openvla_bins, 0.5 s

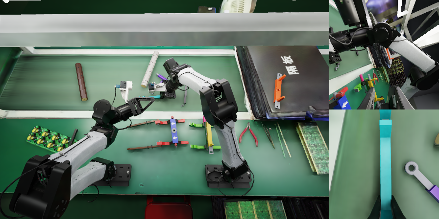R -17 -75 853, -47 40 78, -13 -91 39, 14. L -54 -37 616, 90 -40 17, 16 -5 -99, 31. Camera 773, -2 -38 -92

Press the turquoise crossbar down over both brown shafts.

126 125 117 123 123 134 0 129 122 125 123 134 117 87
